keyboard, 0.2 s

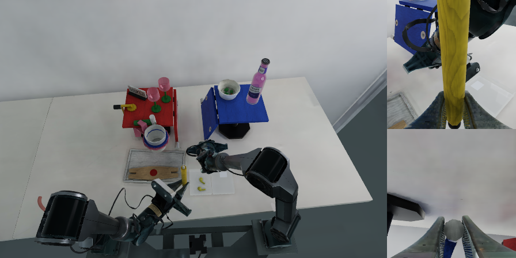R 69 864 482, 5 70 71, -99 13 -6, 18. L -25 772 270, 62 25 74, 77 0 -64, 17. Camera 916, 1 84 54, 100 -1 0

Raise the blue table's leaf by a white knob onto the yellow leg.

R> a26 r21 s2 k1 j7 x18 L> x17
